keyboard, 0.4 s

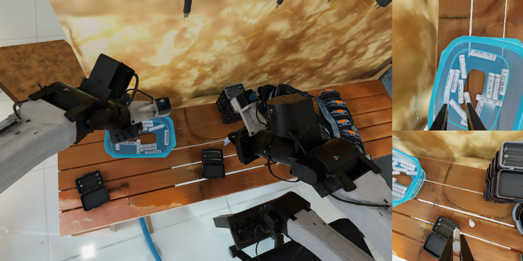R 174 492 199, -37 81 45, 86 12 49, 10. L -67 535 239, 32 89 31, 30 22 -93, 24. Camera 615, 15 91 39, 99 -16 0

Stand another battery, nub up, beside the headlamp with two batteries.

R> d9 f9 l3 x5 L> a1 f7 w2 i1 q1 j2
